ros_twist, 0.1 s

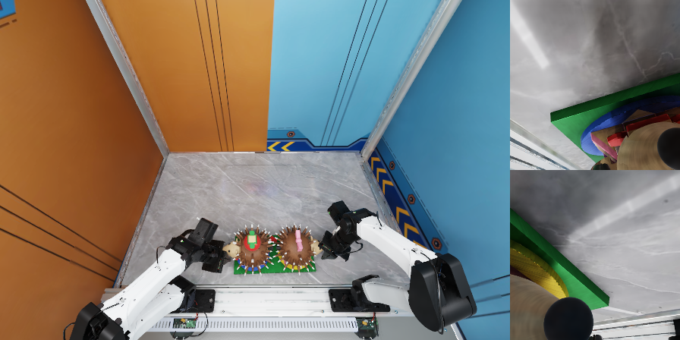R 136 -200 67, -17 32 -93, -59 -79 -17, 0. L 125 163 70, 10 -49 -87, 96 -19 22, 0. Camera -124 56 884, 65 0 -76, 0 -100 -1

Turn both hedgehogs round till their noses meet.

right_twist: {linear: {x: 0.000, y: 0.000, z: 0.000}, angular: {x: 0.00, y: 0.00, z: 0.00}}
right_gripper: {position: 0.000}
left_twist: {linear: {x: 0.000, y: -0.004, z: -0.001}, angular: {x: 0.00, y: 0.00, z: 0.00}}
left_gripper: {position: 0.000}
